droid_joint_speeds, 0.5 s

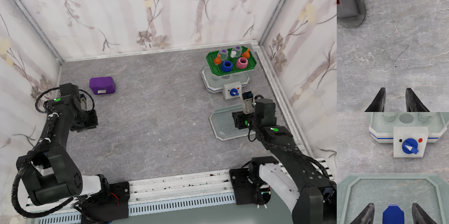R joints 0 48 19 -16 -6 -5, 258 -295 89, 70 8 -70, 11 -99 0, 53. L joints 7 83 58 -57 1 1, 268 348 106, 16 2 -99, 15 -99 0, 28. Camera -108 42 872, 46 -3 -89, -11 -99 -2

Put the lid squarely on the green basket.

[0.01, 0.00, 0.00, 0.00, 0.01, 0.01, 0.44, 0.00, 0.00, 0.00, 0.00, 0.00, 0.00, 0.71]
